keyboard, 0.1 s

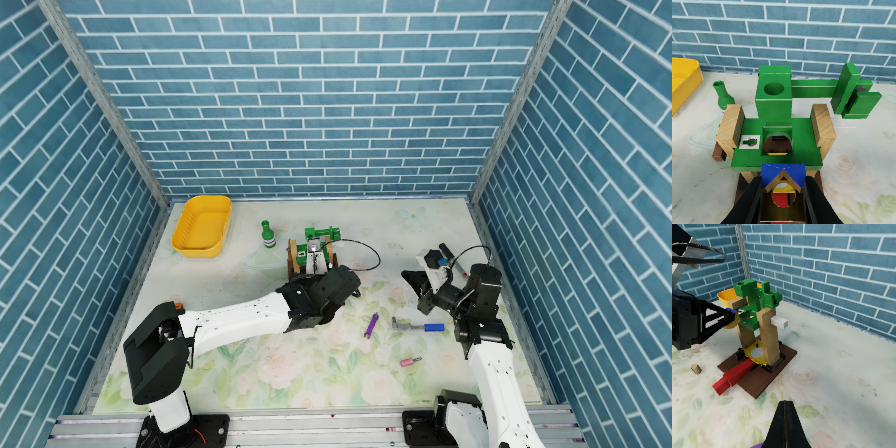R 168 687 411, -69 27 67, 70 2 72, 0. L -52 718 464, -11 41 91, 99 -2 13, 30. Camera 914, 0 77 64, 100 0 0

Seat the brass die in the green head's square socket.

L> x30
